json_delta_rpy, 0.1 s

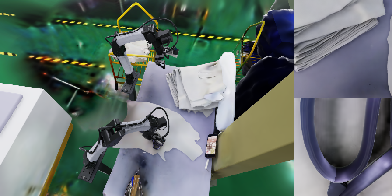R 302 -48 19, -3 -1 -100, -25 -97 2, 21. L 276 376 319, 47 -2 -88, -1 -100 2, 92. Camera 387 -390 1143, -15 48 -86, 95 31 1

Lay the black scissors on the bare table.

{"right": {"position": {"x": -0.4, "y": 1.2, "z": 3.1}, "rotation": {"roll": 0.3, "pitch": 0.3, "yaw": 0.0}, "grip": 0.00}}
